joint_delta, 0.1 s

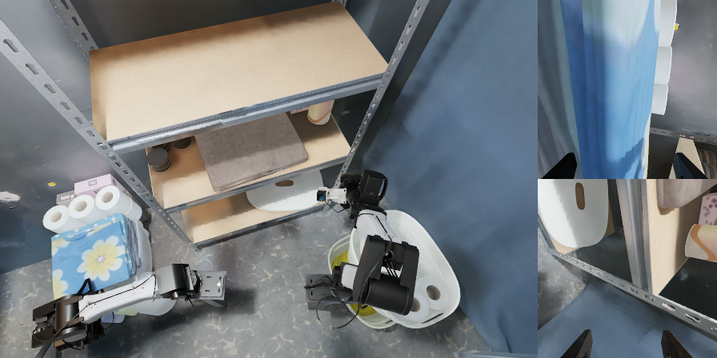R joints -13 74 26 5 -15 -104, 332 -259 680, 75 11 -66, 65 9 75, 55. L joints 111 178 98 -2 77 -10, 14 660 395, 90 37 -23, 20 12 97, 75. Camera -123 -11 1549, 47 1 -88, 3 -100 0

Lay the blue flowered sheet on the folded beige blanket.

R500500500500500500501 L500501500503499500501
